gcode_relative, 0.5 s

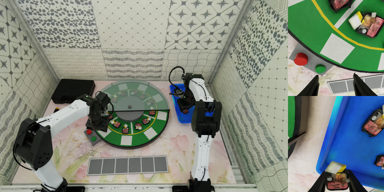R 434 -322 76, -7 1 -100, 45 -89 -4, 36. L 291 160 93, 0 0 -100, -17 -99 0, 57. Camera -110 -61 874, 63 -1 -77, -1 -100 1

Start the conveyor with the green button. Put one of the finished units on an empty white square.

T1 G91 G1 X-29.5 Y65.2 Z4.8 A-0.5 B0.1 C-11.7 S20.1
T2 G91 G1 X22.7 Y-52.6 Z-2.2 A0.3 B0.2 C20.6 S56.9
